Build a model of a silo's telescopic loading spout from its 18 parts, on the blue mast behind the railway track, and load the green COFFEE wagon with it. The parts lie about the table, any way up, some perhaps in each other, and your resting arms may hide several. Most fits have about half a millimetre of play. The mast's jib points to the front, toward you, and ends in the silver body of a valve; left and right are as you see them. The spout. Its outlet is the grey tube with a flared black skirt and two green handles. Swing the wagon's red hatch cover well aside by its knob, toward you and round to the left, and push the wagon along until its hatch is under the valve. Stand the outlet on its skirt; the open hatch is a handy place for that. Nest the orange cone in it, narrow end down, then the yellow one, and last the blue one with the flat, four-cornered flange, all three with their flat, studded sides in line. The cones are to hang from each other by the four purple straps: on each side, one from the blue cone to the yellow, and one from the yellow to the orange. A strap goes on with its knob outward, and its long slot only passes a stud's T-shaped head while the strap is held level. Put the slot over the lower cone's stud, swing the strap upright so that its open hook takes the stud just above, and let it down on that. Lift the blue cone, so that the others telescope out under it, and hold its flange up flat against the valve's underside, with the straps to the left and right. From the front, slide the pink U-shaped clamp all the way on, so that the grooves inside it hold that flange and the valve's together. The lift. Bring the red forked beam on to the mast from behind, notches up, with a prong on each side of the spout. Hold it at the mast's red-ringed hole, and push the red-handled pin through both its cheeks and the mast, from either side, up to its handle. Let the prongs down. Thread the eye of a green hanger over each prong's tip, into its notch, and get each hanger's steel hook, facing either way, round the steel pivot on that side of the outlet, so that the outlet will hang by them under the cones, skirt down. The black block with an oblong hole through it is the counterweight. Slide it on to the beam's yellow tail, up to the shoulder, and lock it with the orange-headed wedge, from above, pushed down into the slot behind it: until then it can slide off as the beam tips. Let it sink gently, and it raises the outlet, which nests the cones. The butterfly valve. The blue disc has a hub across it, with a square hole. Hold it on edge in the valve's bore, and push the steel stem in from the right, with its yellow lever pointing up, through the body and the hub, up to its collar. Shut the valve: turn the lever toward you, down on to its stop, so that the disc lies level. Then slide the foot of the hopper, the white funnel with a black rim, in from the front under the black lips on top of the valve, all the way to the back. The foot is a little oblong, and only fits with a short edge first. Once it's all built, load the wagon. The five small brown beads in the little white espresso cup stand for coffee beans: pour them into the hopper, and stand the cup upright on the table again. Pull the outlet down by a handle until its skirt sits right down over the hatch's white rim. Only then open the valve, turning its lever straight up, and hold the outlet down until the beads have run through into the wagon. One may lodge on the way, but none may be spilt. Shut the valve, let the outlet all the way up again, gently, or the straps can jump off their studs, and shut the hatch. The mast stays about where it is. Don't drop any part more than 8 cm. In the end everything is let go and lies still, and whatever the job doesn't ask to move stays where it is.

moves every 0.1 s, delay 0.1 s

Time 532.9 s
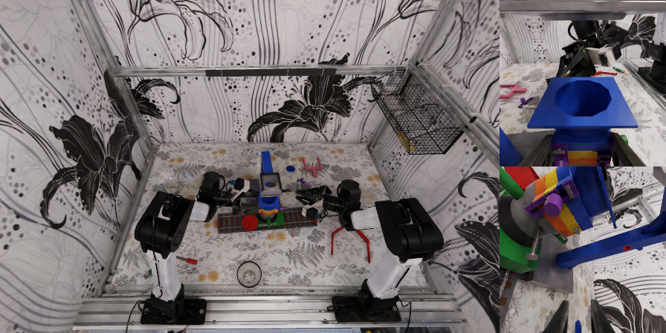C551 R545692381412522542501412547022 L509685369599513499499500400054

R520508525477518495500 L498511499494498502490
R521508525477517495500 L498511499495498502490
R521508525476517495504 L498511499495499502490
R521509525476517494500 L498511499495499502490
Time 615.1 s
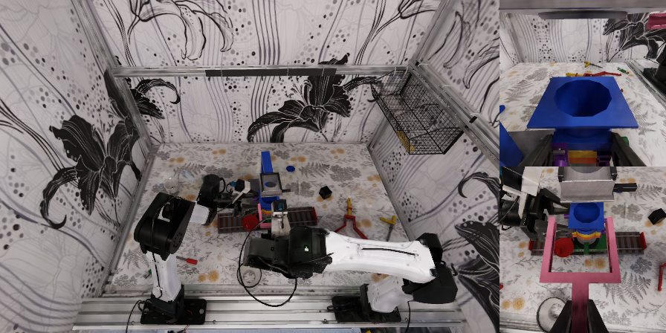C551 R517662326490572568599505509015 L509685369599513504504500400054

R509501503505501495490 L497511498494499502490
R508501502504501495490 L497511498494499502490
R507501501503500496490 L498511497494499502490
R506501501502500497490 L498511497494499502490
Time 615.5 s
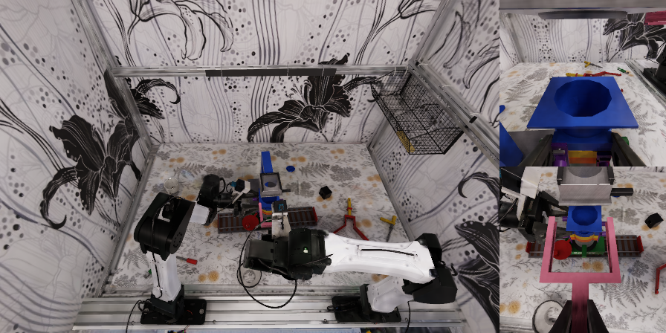C551 R518662327492570571600502509015 L509685369599513504504500400054

R504501500 L498511497494499502490
L497511498494499502490
L497511498494499502490
L497511498494499502490
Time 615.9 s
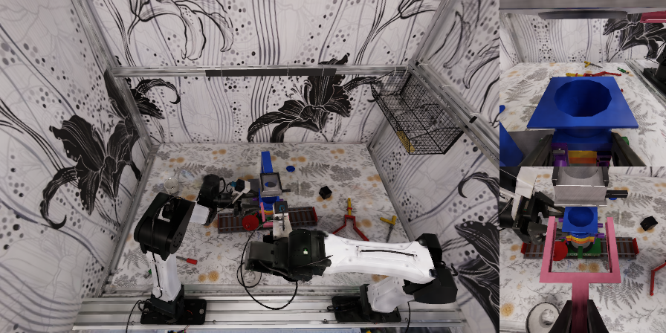C551 R520662327494569572600500509015 L509685369599513504504500400054

L498511497494499502490
L498507498495500502490
L499503498497500501490
L499499499498500501490
L500495499499500501490
L500491500
L500487500500500500490
L500483500
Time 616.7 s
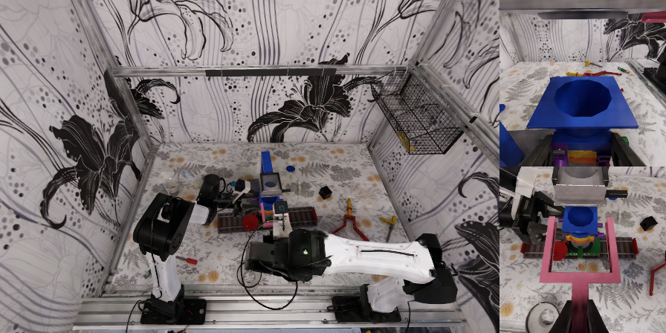C551 R520662327494569572600500509015 L509685369599514504504499400054

L500479500
L500475500502500499490
L500472500503500498490
L500470500504501498490
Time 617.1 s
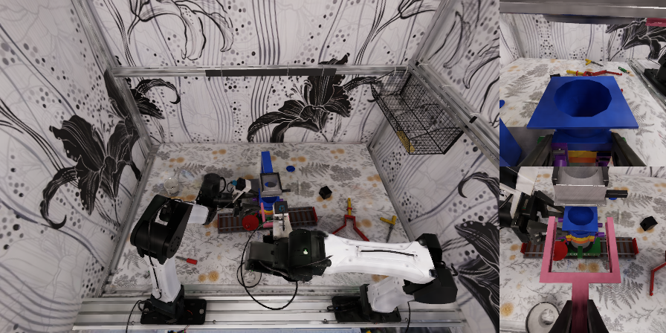C551 R520662327494569572600500509015 L509685368599516506507496400054

L500466500505501497490
L501463500506502497490
L501460500507502496490
L502458500509502495490
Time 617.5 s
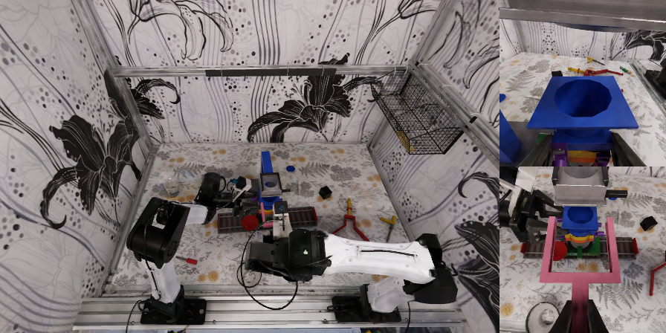C551 R520662327494569572600500509015 L508684369598519508510491401054

L502455499510502495490
L503453499511502494490
L503450499512501494490
L503452500513502494490
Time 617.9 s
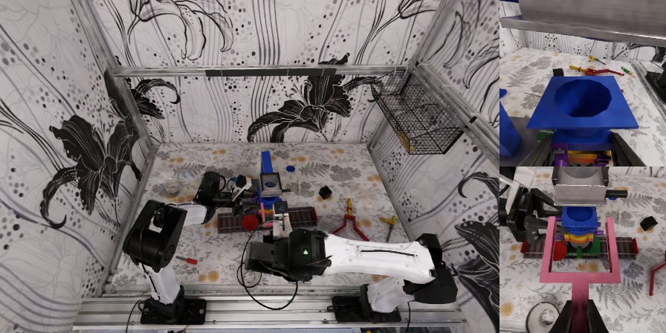C551 R520662327494569572600500509015 L508683368597521510513488402054

L503454500514503493490
L503457501515504493490
L503457501515504493490
L503457501515504493490
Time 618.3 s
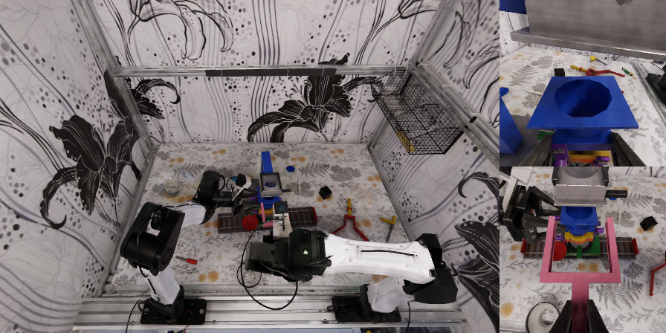C551 R520662327494569572600500509015 L508682368597522511514487402054

L504457501515504493490
L504460501515504493490
L503468500513504494490
L502479499509503495490
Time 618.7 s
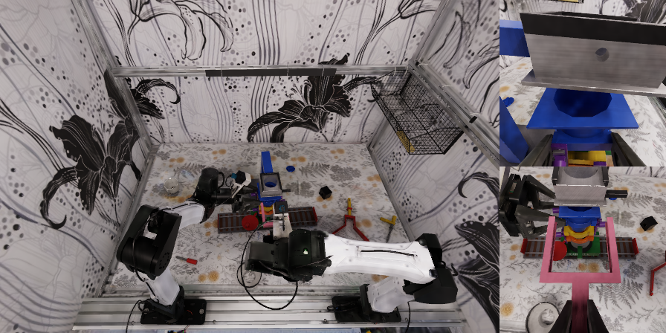C551 R520662327494569572600500509015 L508675369598519512513493401054

L502488499506503497490
L502492500504502498490
L501495501503501499490
L500497501
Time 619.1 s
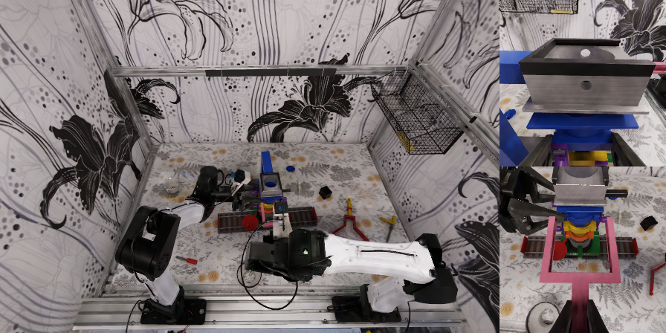C551 R520662327494569572600500509015 L509672368598515510510498401054

hold
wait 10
L500500500
L500499500501500500490
L501498500
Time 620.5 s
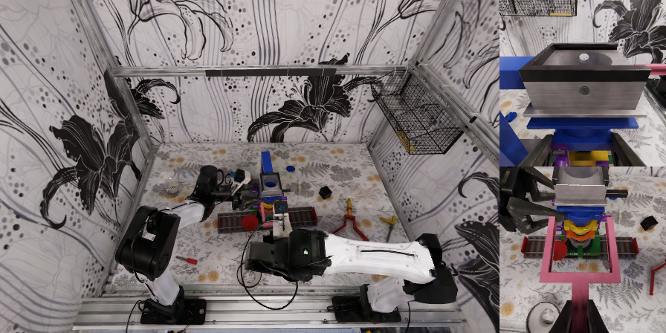C551 R520662327493569572600500509015 L509671368599515509509500400054

L501496500
L500495500
L500495500
L500496500
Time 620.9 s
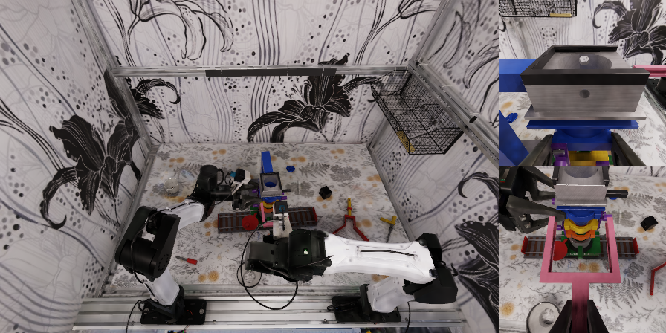C551 R520662327493569572600500509015 L509670368599514509509500400054

L500497500
L500497500
L499497500
L500496500
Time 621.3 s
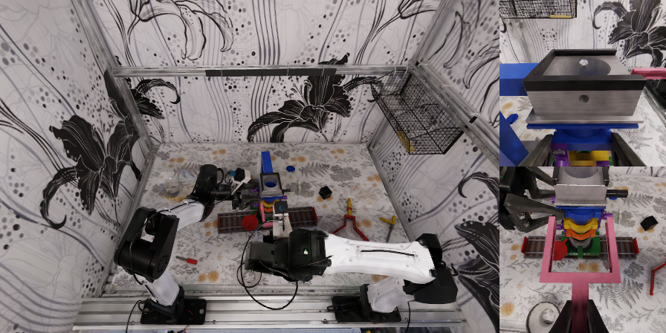C551 R520662327493569572600500509015 L509669368599514509509500400054

L500496500
L500496500
L500495501
L500495501
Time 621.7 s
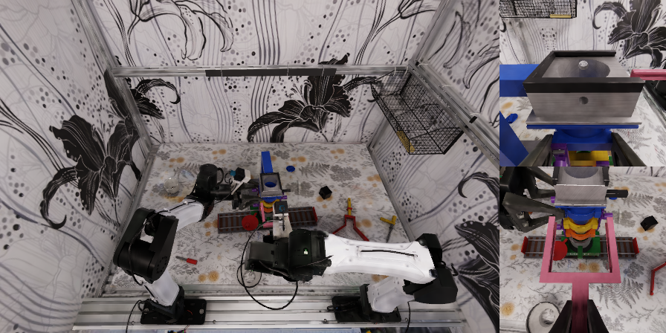C551 R520662327493569572600500509015 L509669368598515509509500400054

L500495501
L500495501
L500495501
L500495501
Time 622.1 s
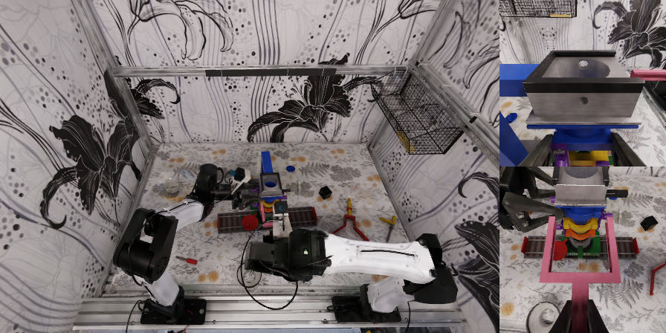C551 R520662327493569572600500509015 L509669368598515509509499400054

L500495501
L500495501
L500496501
L500497501
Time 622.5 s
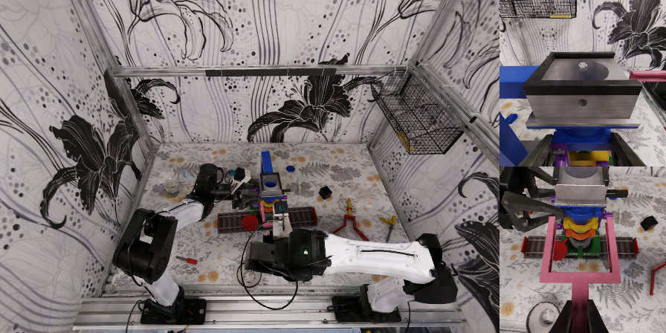C551 R520662327493569572600500509015 L509669368598515509509500400054

L500497501
L500497501
L500497501
L500497501
L501497500
L501497500
L500497501
L500497501
R498499502500502500490 L500497501
R496499504499504500490 L501497500
R495499506499505500490 L500497501
R495505508499506498490 L500497501
R498509507499506496490 L500497501
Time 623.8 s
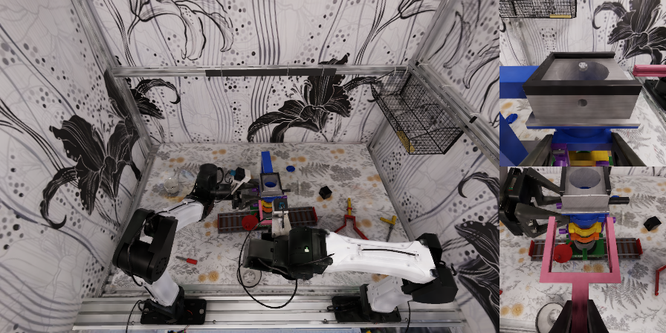C551 R517659327491569572600504508015 L509669368598515509509500400054

R500510507499505496490 L500497500
R502508506499504496490 L500497501
R503507506499503496490 L500497501
R503507506499503496490 L500498500
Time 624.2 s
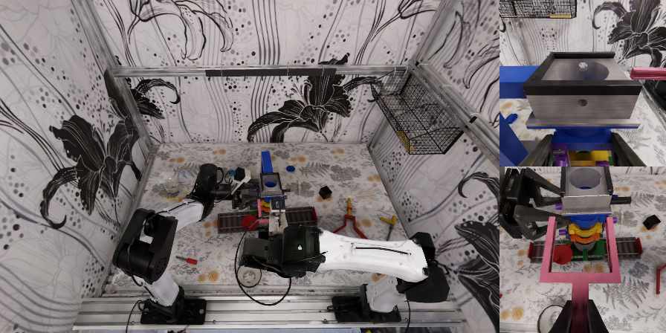C551 R516660328493569572600504505015 L509669368598515509509500400054

R502508506499503496490 L501498500
R502509506499502496490 L500498500
R502509506499502496490 L500498501
R502509505499502496490 L500498501
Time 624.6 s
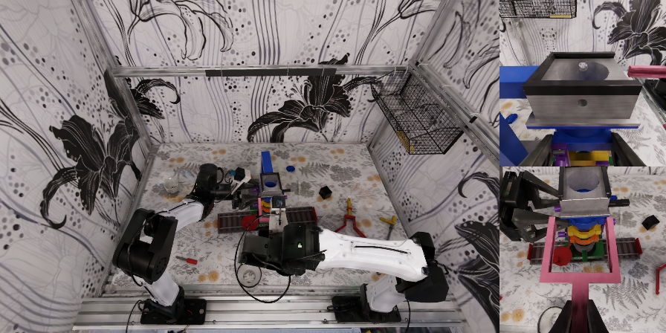C551 R517659329494569572600504504015 L509669368598515509509500400054

R501509504499502496490 L500498500
R501509504499501496490 L500498500
R501509504499501496490 L500498501
R501509504499501496490 L500498500
R500508503499501497490 L500498500
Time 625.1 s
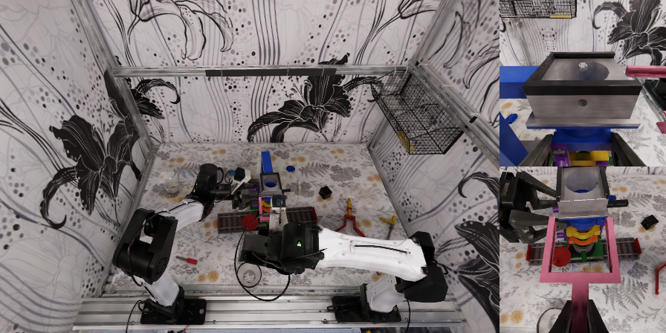C551 R517660330495569572600503503015 L509669368598515509509500400054

R500506501 L500498500
R501503500 L500498500
hold
hold
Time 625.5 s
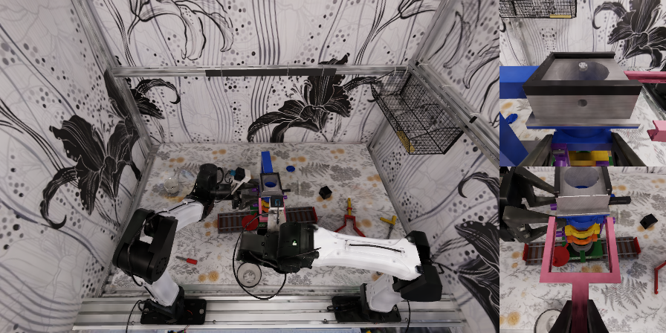C551 R517661330497570571600501503015 L509668368598515509509500400054

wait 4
R501502500
R502502501501500499490
R501502501
hold
R500499502
R500499502
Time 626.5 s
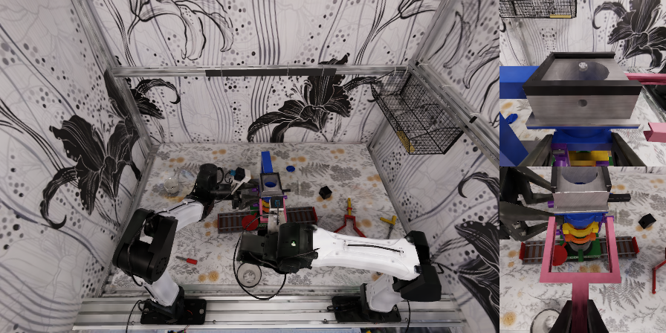C551 R517662330498570571600500503015 L509668368598515509509500400054

R499499502
R499497501
R499497501
R499497501
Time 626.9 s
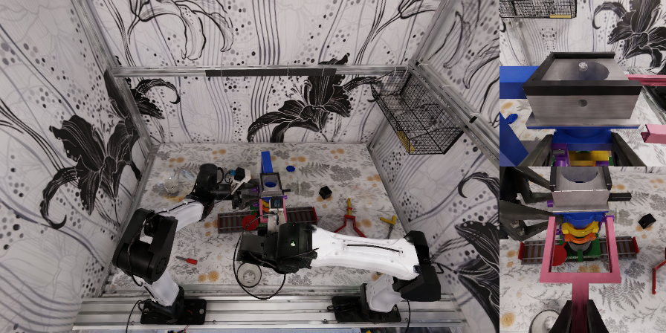C551 R517663330498570571600499503015 L509668368598515509509500400054

R499497501
R500497501
R500497501
R500497501
R501497501
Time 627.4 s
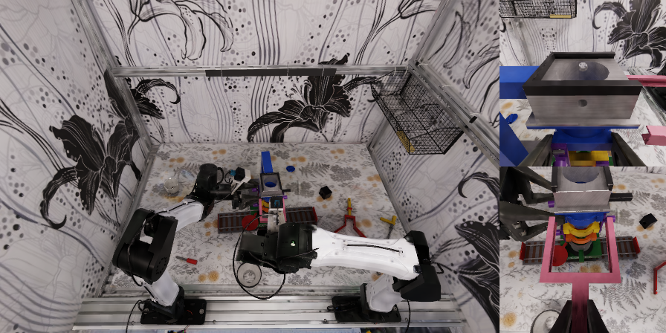C551 R517663330498570571600500503015 L509668368598515509509500400054

R501497501
R501497501
R501498501
R501498500
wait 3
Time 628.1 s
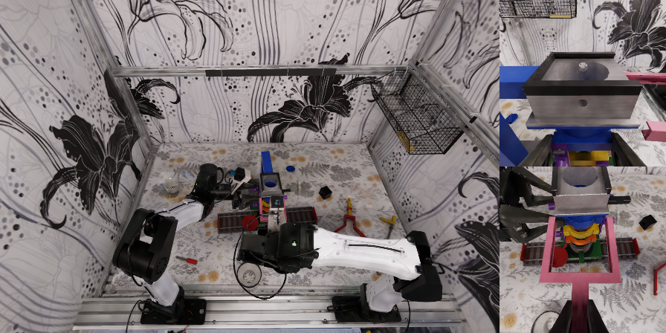C551 R517662331498569572600501503015 L509668368598515509509500400054

hold
R499500502500501499490
R499500503
R499500503
R498501503
R498501503
R497502503
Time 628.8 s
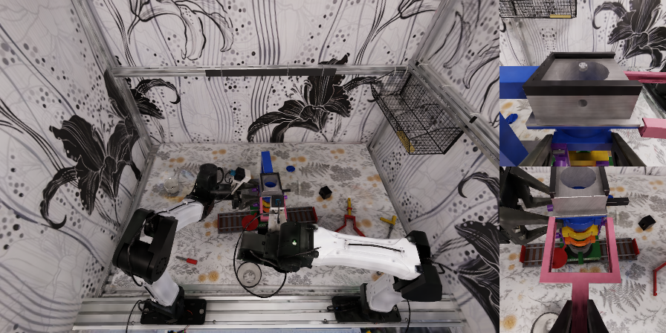C551 R517662331498569572600501502015 L509668368598515509509500400054

R497501503
R497501503
R496500503
R496500503
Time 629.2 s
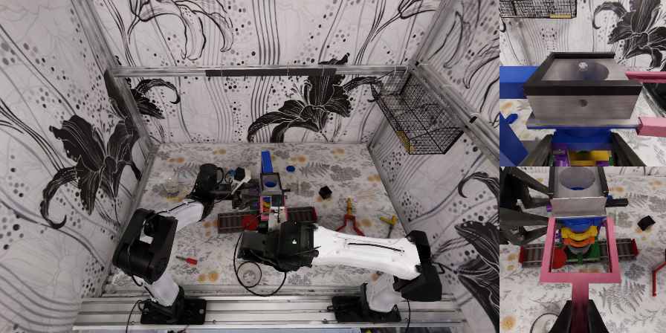C551 R518662332498569572600500502015 L509668368598515509509500400054

R496500503
R496501503
R496501503
R496502504
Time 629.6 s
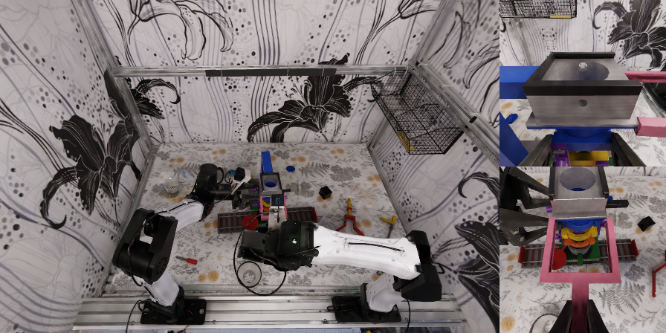C551 R518662332498569572600500502015 L509668368598515509509500400054

R496502504
R496501503
R497501502
R497501502
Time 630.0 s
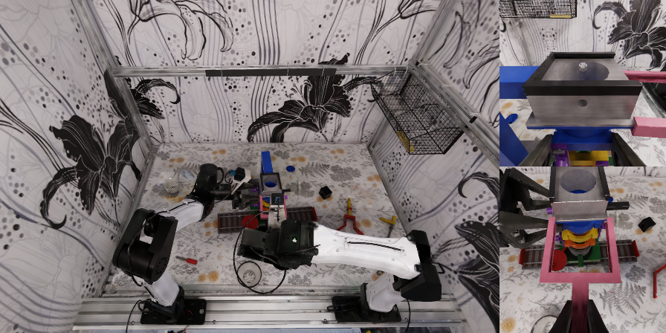C551 R517662333498569572600500502015 L509668368598515509509500400054

R497501502
R497501501
R497502501
R497502500
R498502499
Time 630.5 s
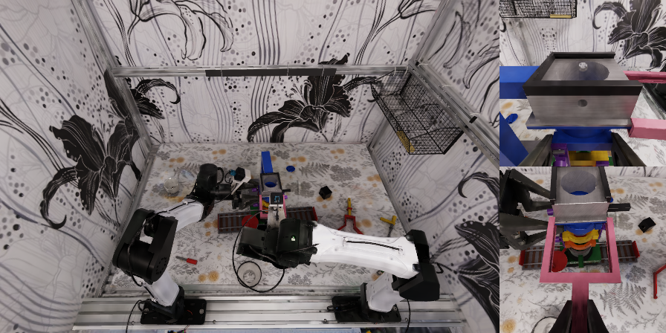C551 R517662333499569572600500502015 L509668368598515509509500400054

R499501499
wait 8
R501501499500500501490
R501501499
R502501499
R503501500
R503501501
R503500501
R503501501500499501490
R503501502
R503502502
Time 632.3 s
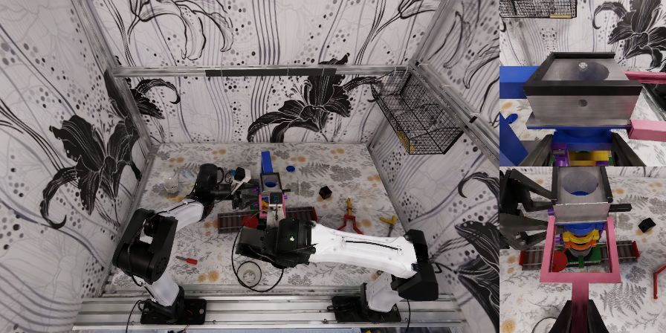C551 R517662333499569572600500502015 L509668368598515509509500400054

R503502502
R503501502500498500490
R504501502
R504500503
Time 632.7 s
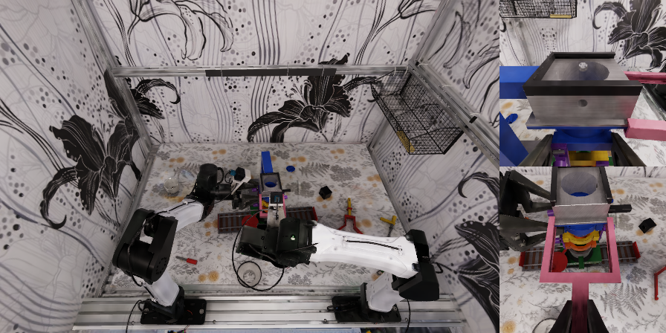C551 R517662334498569573600500502015 L509668368598515509509500400054

R504500502
R503500502500498500490
R503501502
R503501502500497501490
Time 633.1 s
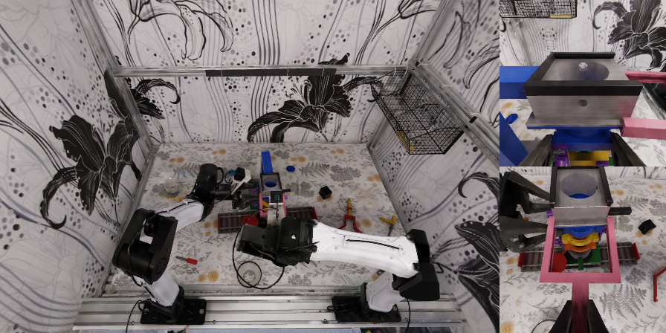C551 R517662335498569573600500503015 L509668368598515509510500400054

R503502502
R503501502
R502500501
R503500500
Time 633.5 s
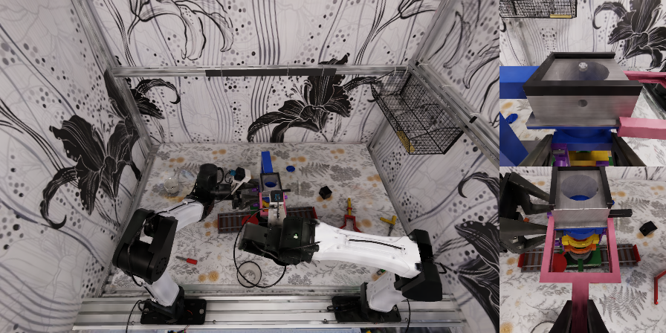C551 R517662335497568573600500504015 L509668368598515509510500400054

R503500500
R503500500
R503500500
R503500500
R502500500
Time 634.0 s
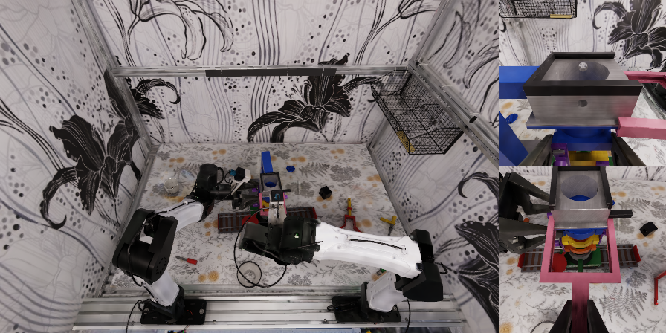C551 R518662336497568573600500504015 L509668368598515509510500400054

hold
hold
hold
hold
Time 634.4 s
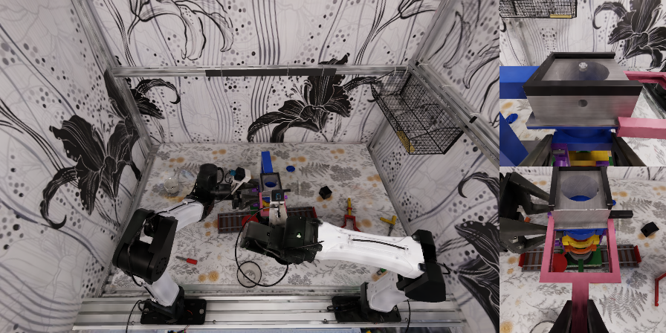C551 R518662336496569573600500506015 L509668368598515509510500400054

hold
R501500501499499500490
R501500503
R501500505499498500490
R500500506499497500490
R500500507
R499501508
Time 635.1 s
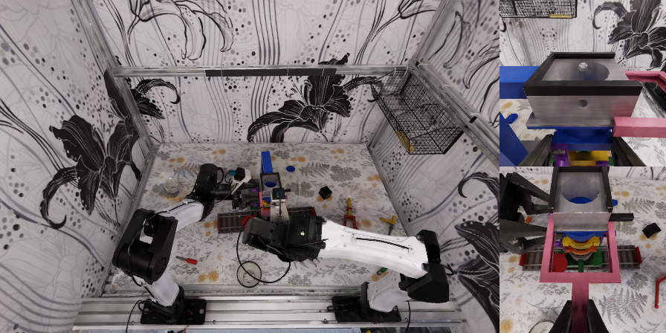C551 R518662337494570572600501508015 L509668368598515509510500400054

R499501509
R499501510
R499501507
R500501505
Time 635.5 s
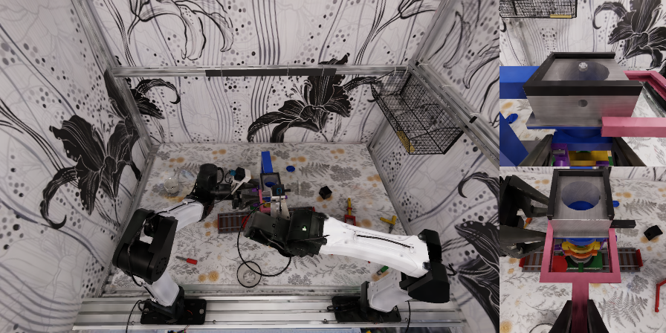C551 R518662339493570571600501509015 L509668368598515509510500400054

R500501503
R500501502
R499501502
R500502502
R500502502
R500501501
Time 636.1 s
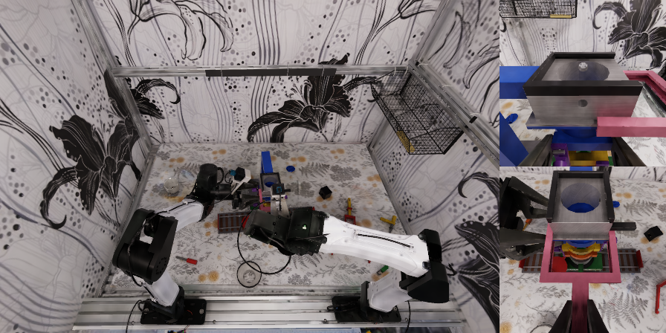C551 R518662340493570571600501509015 L509668368598515509510500400054

R500501501
hold
R499501503
R499501504
R499501506
R498501507
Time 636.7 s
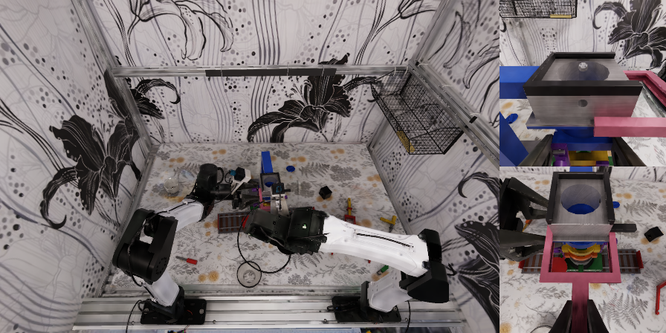C551 R518662340493570571600501509015 L509668368598515509510500400054

R498501506
R498501505
R498501503
R498501503
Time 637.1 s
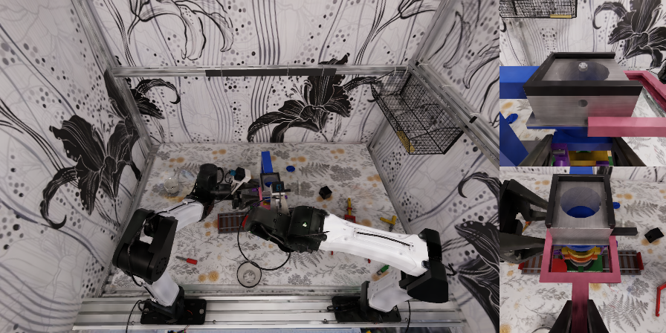C551 R518662341493570571600501510015 L509668368598515509510500400054

R499501503
R498501503
R499501502
R499501502
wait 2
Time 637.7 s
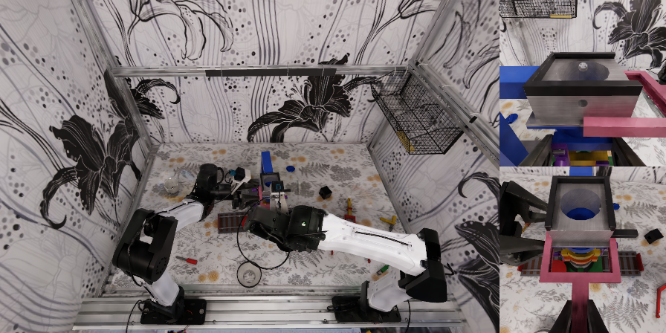C551 R518662342493570572600500509015 L509668368598515509510500400054

hold
hold
R499500499499500500514 L500500500501500500518
R499500499499500500512 L501500500501500500518
R500500499499500500510 L500500500501500500516
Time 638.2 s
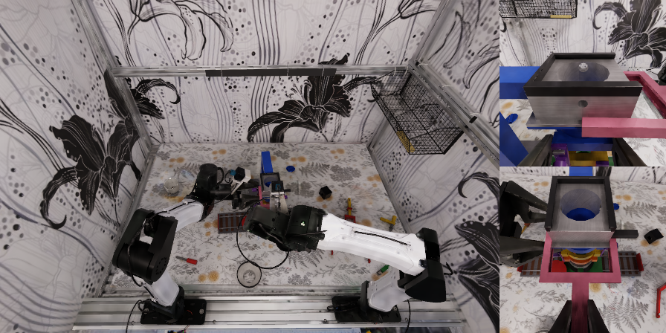C551 R518663342494570571600500509021 L509668369598514511511501401062

R499496498 L501506498
R499494498 L501506498
R499494498 L501506498
R500496493 L493505497
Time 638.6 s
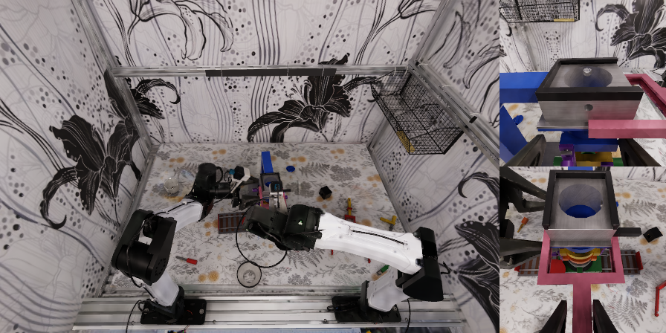C551 R518663342495571571600499508026 L508667369598514512512502401071

R501497488 L486504496
R502497483 L476503495
R503497482 L470503493497502501500
R505497486 L473507493495502501500
